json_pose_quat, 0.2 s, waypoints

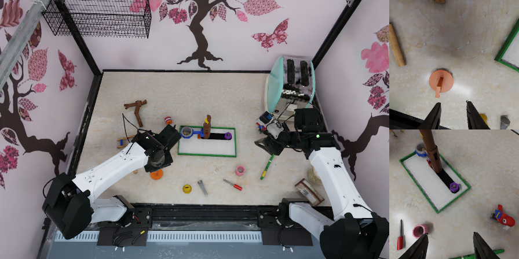R 258 -213 178, 43 51 -75, 76 -65 0, 56. L 189 178 97, 20 7 -98, 39 -92 1, 32. Camera -120 42 918, 49 0 -87, 0 -100 0
{"right": {"position": [0.258, -0.213, 0.178], "rotation": [0.150, -0.848, -0.393, -0.323], "gripper": 0.056}, "left": {"position": [0.189, 0.178, 0.097], "rotation": [0.014, -0.975, -0.198, -0.103], "gripper": 0.032}}

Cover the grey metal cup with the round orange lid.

{"right": {"gripper": 0.057}, "left": {"position": [0.177, 0.189, 0.094], "rotation": [0.014, -0.980, -0.152, -0.123]}}
